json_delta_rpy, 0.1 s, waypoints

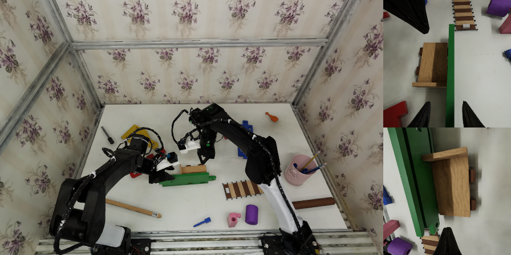R 312 0 97, -28 14 -95, 96 -4 -29, 0. L 256 132 100, 9 -73 -67, -99 -11 -1, 40. Camera -149 59 875, 64 -2 -77, -2 -100 0

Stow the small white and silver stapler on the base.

{"right": {"position": {"x": -2.3, "y": -2.2, "z": 0.1}, "rotation": {"roll": -0.1, "pitch": 0.6, "yaw": -0.2}}, "left": {"position": {"x": 3.0, "y": 20.0, "z": 23.2}, "rotation": {"roll": 4.7, "pitch": 3.3, "yaw": 8.0}, "grip": 0.44}}
